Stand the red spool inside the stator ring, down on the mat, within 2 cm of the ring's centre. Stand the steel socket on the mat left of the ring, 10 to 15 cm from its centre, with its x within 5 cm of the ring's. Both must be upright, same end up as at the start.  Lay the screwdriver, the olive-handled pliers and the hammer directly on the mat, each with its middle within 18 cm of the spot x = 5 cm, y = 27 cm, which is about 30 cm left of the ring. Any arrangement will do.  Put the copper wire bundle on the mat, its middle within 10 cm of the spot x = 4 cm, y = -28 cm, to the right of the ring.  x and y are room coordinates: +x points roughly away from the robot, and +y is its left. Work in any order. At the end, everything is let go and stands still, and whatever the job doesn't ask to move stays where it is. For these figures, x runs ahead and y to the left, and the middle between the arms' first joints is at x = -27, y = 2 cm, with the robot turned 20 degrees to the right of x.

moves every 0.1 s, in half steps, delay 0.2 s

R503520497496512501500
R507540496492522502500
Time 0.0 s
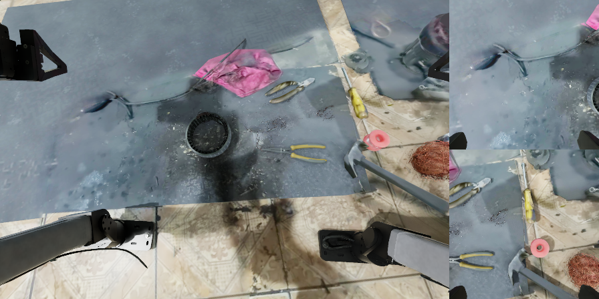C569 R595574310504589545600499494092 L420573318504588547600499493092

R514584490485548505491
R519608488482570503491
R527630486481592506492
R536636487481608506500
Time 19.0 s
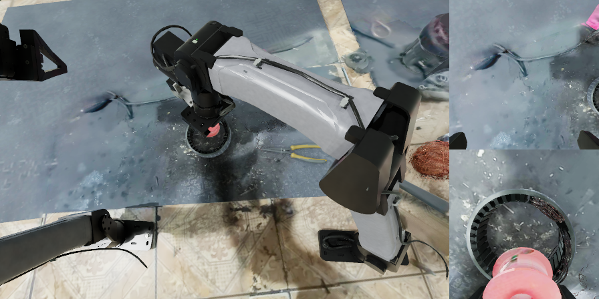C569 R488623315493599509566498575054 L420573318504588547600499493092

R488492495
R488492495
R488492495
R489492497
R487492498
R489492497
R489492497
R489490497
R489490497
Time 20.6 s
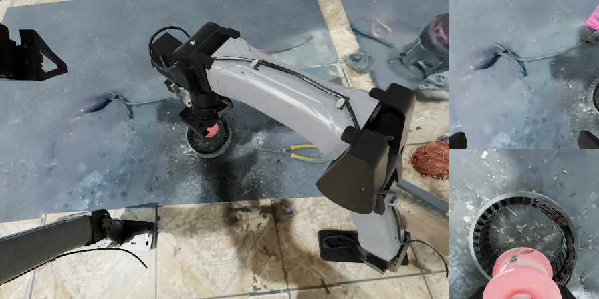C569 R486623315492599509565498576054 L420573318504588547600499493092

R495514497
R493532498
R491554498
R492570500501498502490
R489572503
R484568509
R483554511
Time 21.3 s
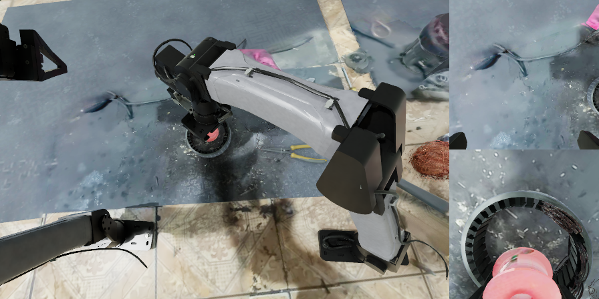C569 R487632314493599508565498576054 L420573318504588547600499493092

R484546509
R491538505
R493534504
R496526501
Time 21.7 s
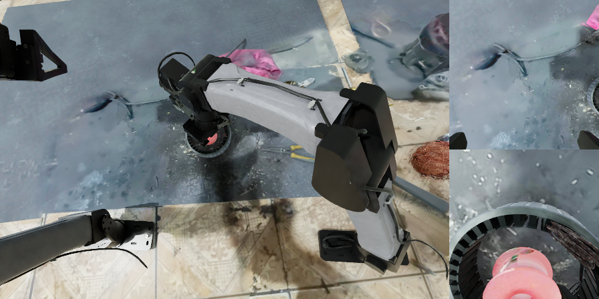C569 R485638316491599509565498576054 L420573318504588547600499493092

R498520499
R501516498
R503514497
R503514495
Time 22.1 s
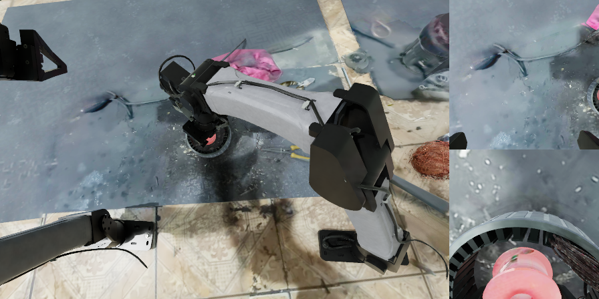C569 R484640317490599510564498576054 L420573318504588547600499493092

R505514494
R505514494
R505514494
R505512494
R503512495
R503510495
R501506498
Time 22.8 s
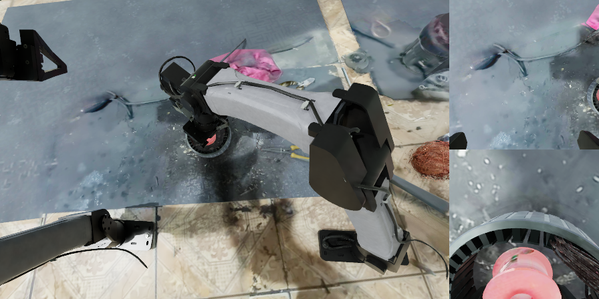C569 R484641316491599510564498576054 L420573318504588547600499493092

R501506498
R501506498
R501506498
R501506498
R501506498
R501506498
R501506498
R501506498
R501506498
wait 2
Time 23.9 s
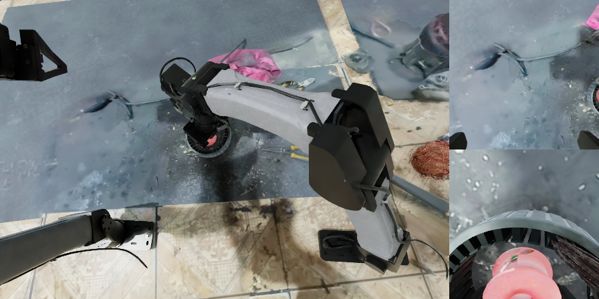C569 R484641316491599510564498576054 L420573318504588547600499493092

hold
R503502497499500498514
R507502496499500496507
R508502498499502496506
R511502501
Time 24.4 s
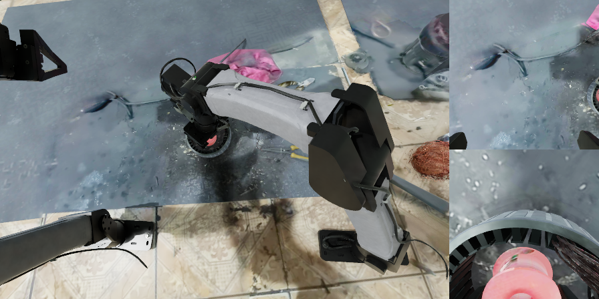C569 R484641316490599509564499577063 L420573318504588547600499493092

R511502501
R511502501
R511502501
R511502501
R515484500
R516466497
R533428498502504499500
R550390500506508505500
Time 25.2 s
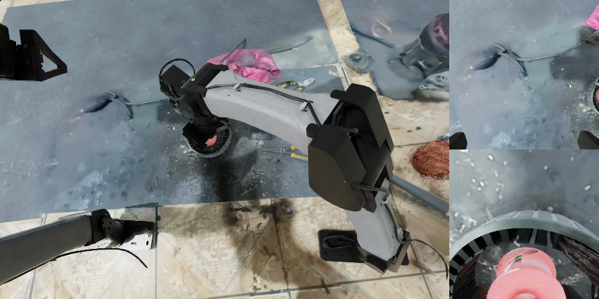C569 R484641315491599509564499577062 L420573318504588547600499493092

R596368507513516509500
R636354516519524515500
R667382529524530518500
R687420544530536516500
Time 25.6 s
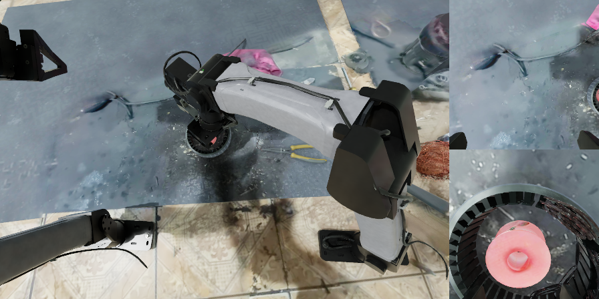C569 R492630313487599511566501575062 L420573318504588547600499493092

R677454554534536517500
R658464555539532518500
R650460562544530520500
R651454565546532520500
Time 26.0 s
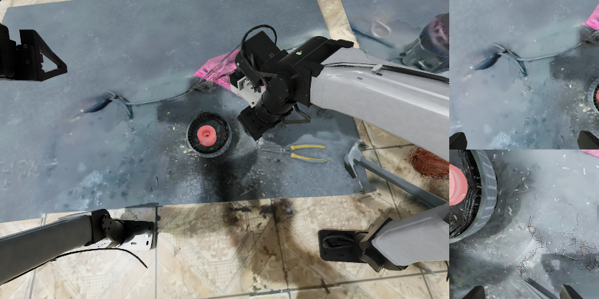C569 R525625316487597520581499559062 L420573318504588547600499493092

R653452565547532519500
R651452564549530517500
R649454558548530515500
R649454558548530513500
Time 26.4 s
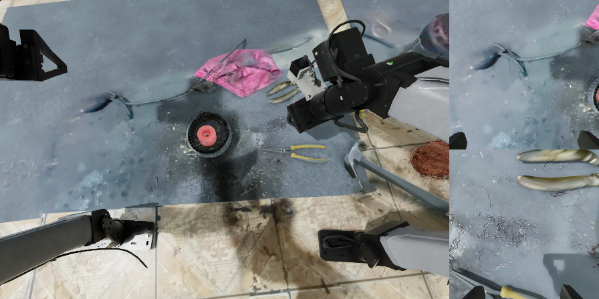C569 R554624321488592537592497538062 L420573318504588547600499493092

R647456560549530510500
R648460562551530510500
R632474563548524507500
R615482564547520505500
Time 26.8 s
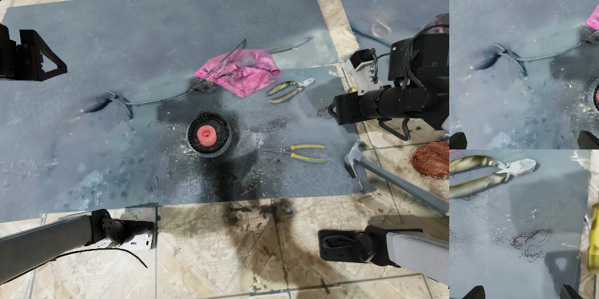C569 R581624326494585552599498515062 L420573318504588547600499493092

R580498566540512501500
R556516562534506500500
R531512553529502498500
R518498547526500496500
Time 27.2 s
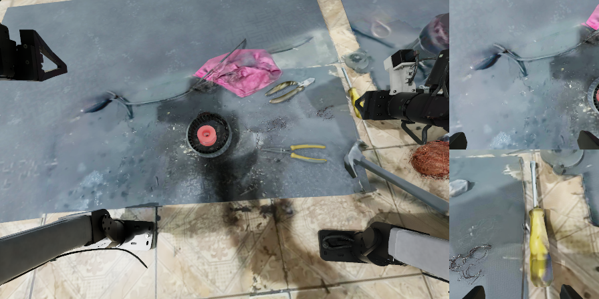C569 R596630331499579561600499503062 L420573318504588547600499493092

R514478540524498497500
R512470534522498498500
R510470526518498497500
R508472521516500497500
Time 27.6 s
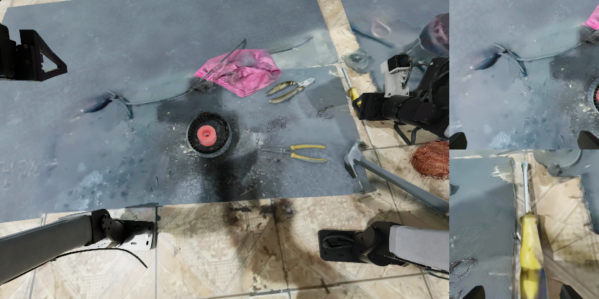C569 R598633335499576565600499502062 L420573318504588547600499493092

R508474519514500498500
R507476517514500498500
R507476517514500498500
R507476517514500498500
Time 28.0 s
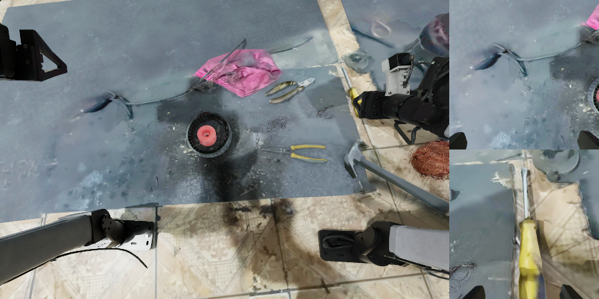C569 R598633335499576566600499502062 L420573318504588547600499493092

R507478515512500498500
R507478515512500498500
R506478513512500498500
R506478513512500498500
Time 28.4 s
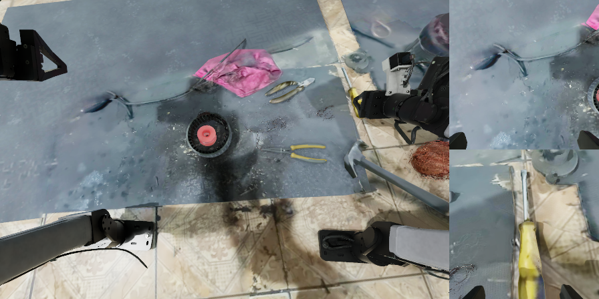C569 R598632335500575566600499502062 L420573318504588547600499493092

R506478513512500498500
R507478515512500498500
R506478513512500498500
R506480513510500499500
R505482511510500499500
R505482511510500499500
R505482509508500500500
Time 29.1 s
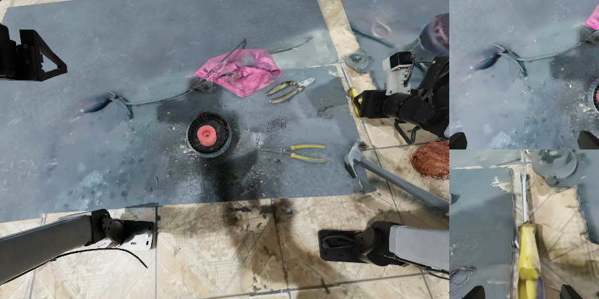C569 R598632336500574567600498502062 L420573318504588547600499493092

R505482509508500500500
R505482509508500500500
R505482509508500500500
R505482509508500500500
R505482509508500500500
R505484509508500500500
R504484507508500498500
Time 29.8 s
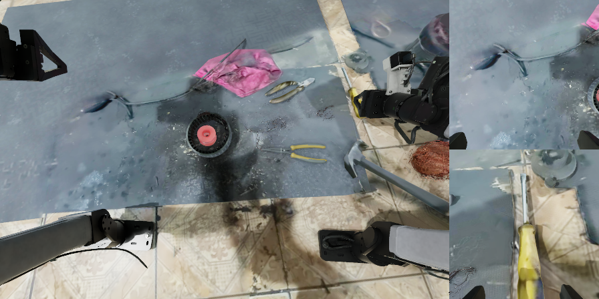C569 R598632336500574567600498502062 L420573318504588547600499493092

R502488506
R501490504
R501490502
R500492500
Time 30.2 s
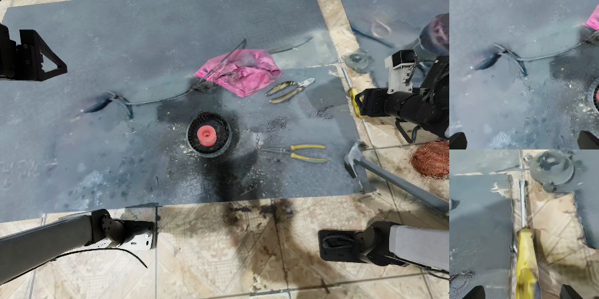C569 R599631337500572569600498502062 L420573318504588547600499493092

R500492500
R500492500
R501492502
R500492500
R500492500
R500492500
R500492500
R501504510502496499500
R504518520502494499500
R505542532502492499500
R506566540500490500500
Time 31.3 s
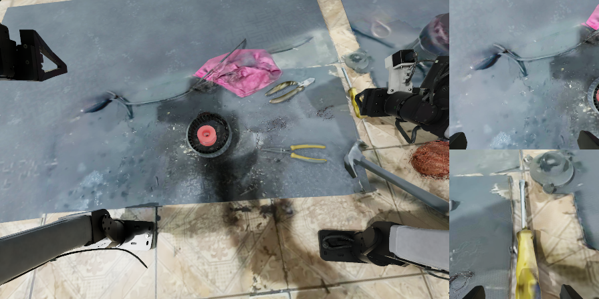C569 R599632338499572570600498504062 L420573318504588547600499493092

R503562539502492499500
R505546536506494498500
R504522534510498497500
R502516529508498498500
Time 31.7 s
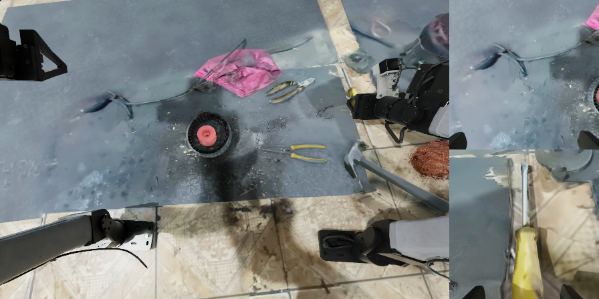C569 R599643341496574567600499506062 L420573318504588547600499493092

R501516523
R501520516
R500516513
R499510511
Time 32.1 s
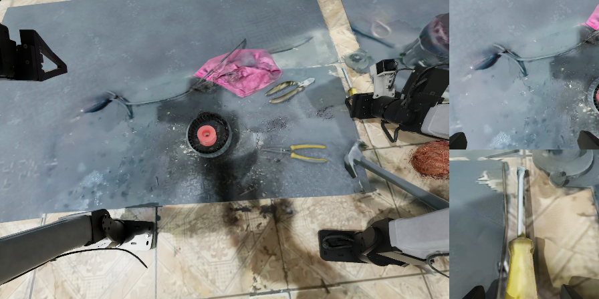C569 R600645343497572570600498506062 L420573318504588547600499493092

R498506509
R498508507
R498508507
R498508507
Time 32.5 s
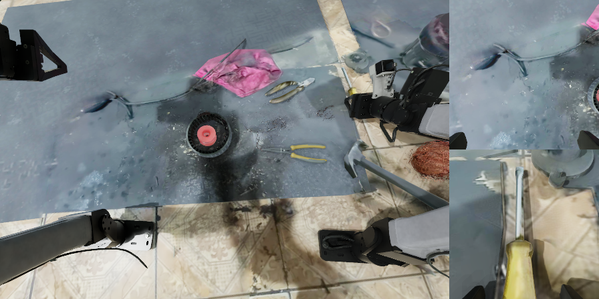C569 R600645344497571570600498506062 L420573318504588547600499493092

R497510505
R497510505
R497510505
R497510505
R497510505
R497508505
R499506504
R499506502
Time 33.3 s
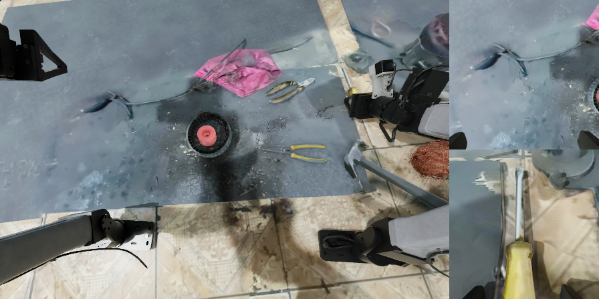C569 R600645345497571571600498506062 L420573318504588547600499493092

R498506501
R500506500
R500506500
R500506500
R500506500
R500506500
R499506498
R499506496
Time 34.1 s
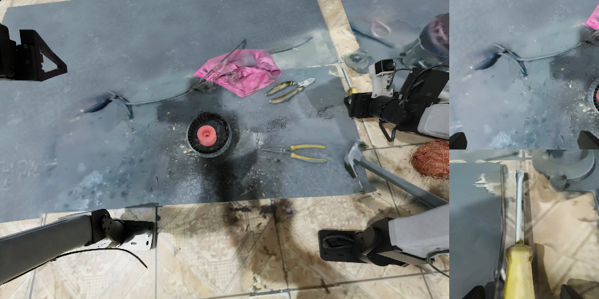C569 R600645345497570571600498507062 L420573318504588547600499493092

R499506496
R499506496
R499506496496500499492
R499506496496500499492
R499506496496500499484
R498506494496500499484
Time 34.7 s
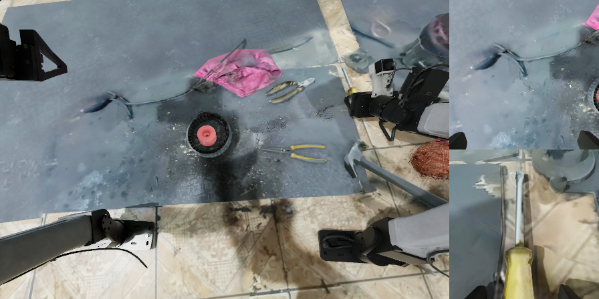C569 R600645346496570571600498507052 L420573318504588547600499493092

R500506494496502499484
R500506494496502499484
R500506494496502499484
R503504495496502499484
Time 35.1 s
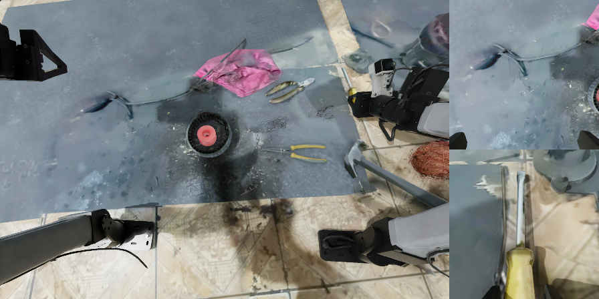C569 R599645346495570571600499508032 L420573318504588547600499493092

R505506494495502497492
R503506495496502499492
R500486494498502499492
R498466492
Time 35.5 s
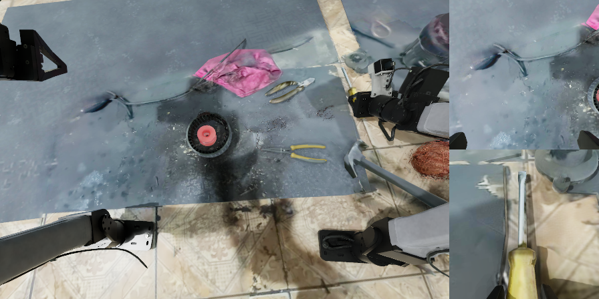C569 R599645346495570571600499508031 L420573318504588547600499493092

R480424487498496499490
R459384483498492499490
R412362476501482498490
R372358476508472498490
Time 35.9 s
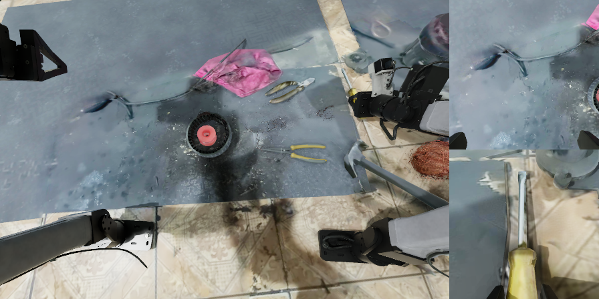C569 R598642343495574567600499508031 L420573318504588547600499493092

R345396463506468498490
R340430454502468501490
R342452453501472502490
R344458453503474503490
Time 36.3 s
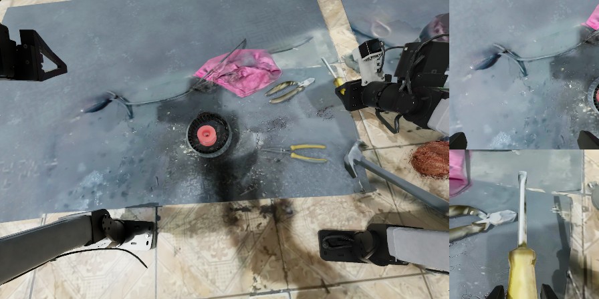C569 R572625340481573566595498530031 L420573318504588547600499493092

R344456455505478503490
R346452458507480504490
R345444465510482505490
R344434474512484507490
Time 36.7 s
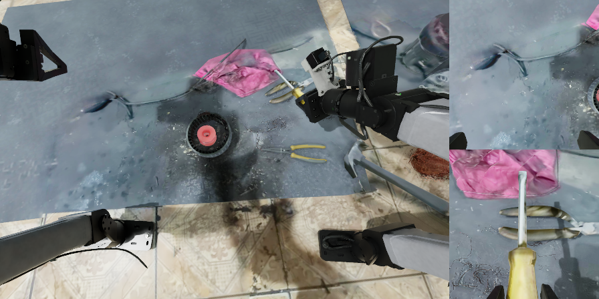C569 R543625330468576556586498551031 L420573318504588547600499493092

R342432482513486509490
R340444483509488508490
R343456478506490507490
R341456477506490507490
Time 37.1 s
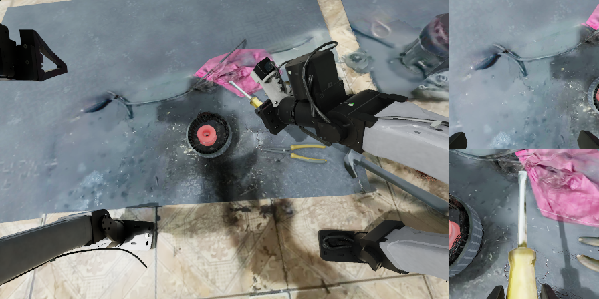C569 R514619323457574551575498566031 L420573318504588547600499493092

R341452477507492508490
R339448479507492508490
R339446477507494508490
R336448476505494509490
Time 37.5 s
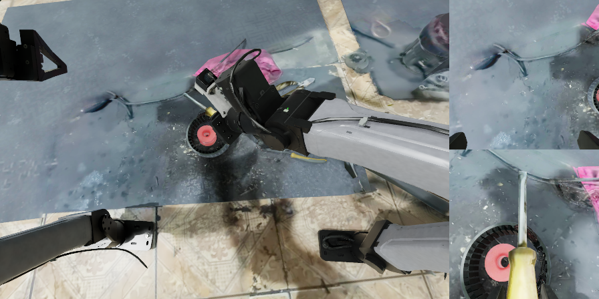C569 R486617317451575545565497576031 L420573318504588547600499493092

R338454473505494509490
R339460473502494508490
R345488477502496506490
R348512479502496506490
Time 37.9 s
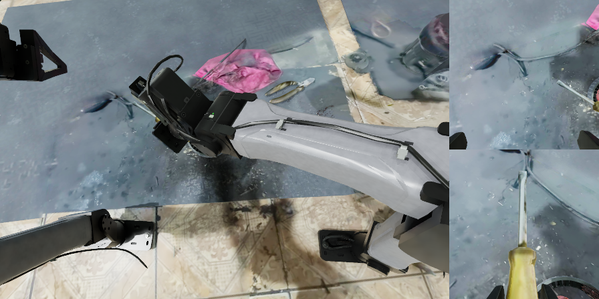C569 R456613311445573540556498583031 L420573318504588547600499493092

R378558491501500504490
R404592500501502502490
R439598512501506502490
R455582524504508507490
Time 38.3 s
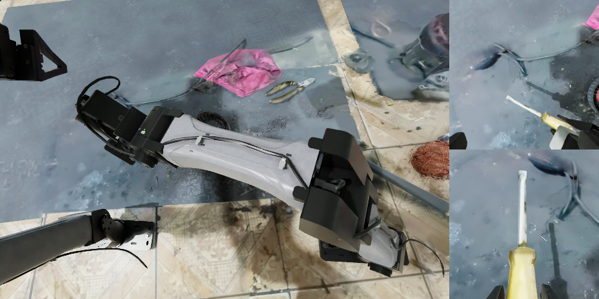C569 R433628306444575534550498587031 L420573318504588547600499493092

R462540528507508517490
R457504530511508524490
R462494528511508522490
R470500526508508519490
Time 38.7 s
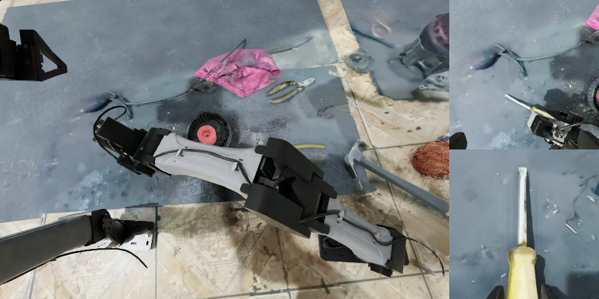C569 R430642306446577533550497587031 L420573318504588547600499493092

R475502522507508517490
R479504521506508513490
R483500520505508511490
R486498517505508509490
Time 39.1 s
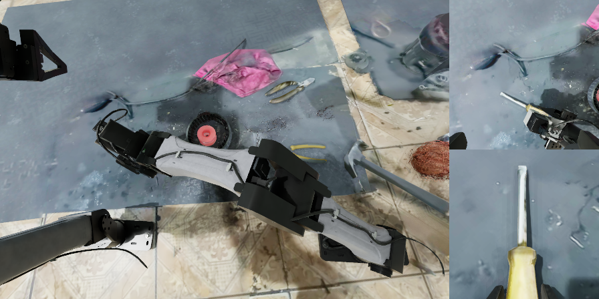C569 R428644308443575535550498587031 L420573318504588547600499493092

R488498516505508509490
R490498516505508509490
R490498516504508507490
R490498516504508507490
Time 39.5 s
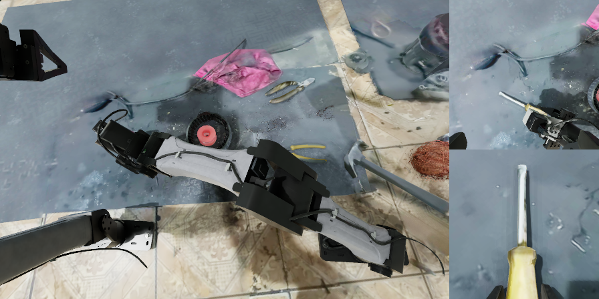C569 R427644308443574535550498587031 L420573318504588547600499493092

R490498516504508507490
R490498516504508507490
R490498516504508507490
R492498515502508508490
R495498510502506506490
R496498507502504506490
R498500507
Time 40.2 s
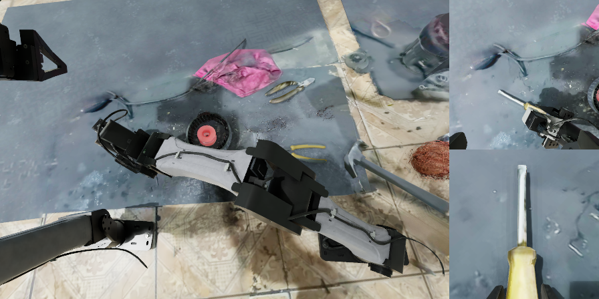C569 R427644309442572537552498585031 L420573318504588547600499493092

R499500504
hold
hold
hold
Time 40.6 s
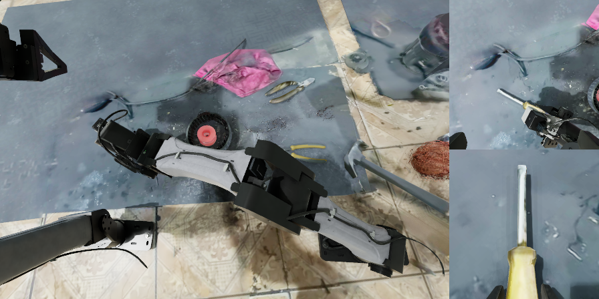C569 R426644310441571538553498585031 L420573318504588547600499493092

hold
R504502501
R504502501
R504502501
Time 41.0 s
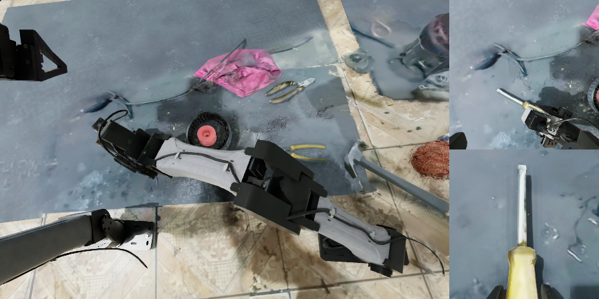C569 R426644310441571539553498585031 L420573318504588547600499493092

R506502500
R506502500
R508504500499500496519
R510506497498500494519
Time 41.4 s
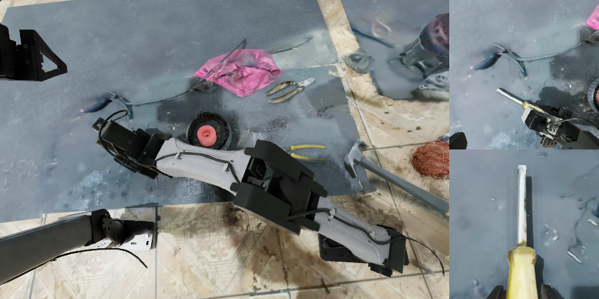C569 R425644310441570539553498585031 L420573318504588547600499493092

R510506499498500494517
R510506497
R510506497
R510506497
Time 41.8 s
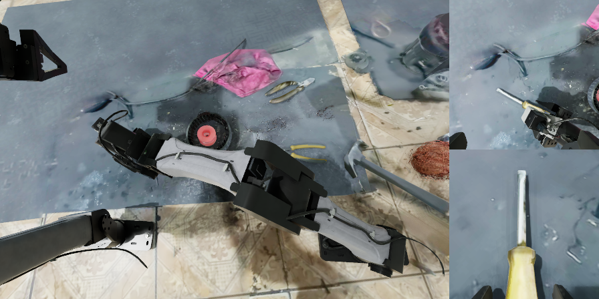C569 R425644310441570539553498585052 L420573318504588547600499493092

R510506497
R510506497
R511488497
R515470493
R524428491497502497500
R530384489
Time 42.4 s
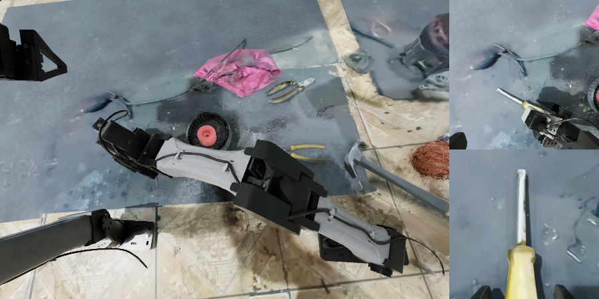C569 R426644310442571539553498585052 L420573318504588547600499493092

R557336495499514502500
R576298504501526504500
R614310524499546504508
R642344541497562503508
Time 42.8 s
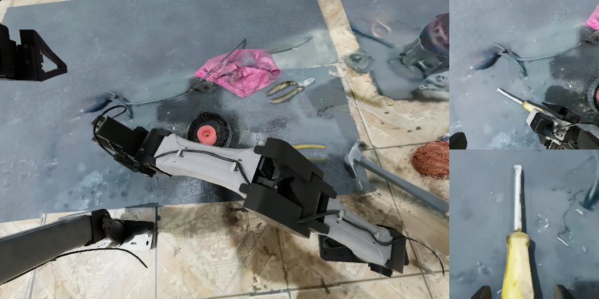C569 R433628309445573541559498581054 L420573318504588547600499493092

R672412557493578496510
R687460575489590493506
R693486580489596493508
R696490577490600495505
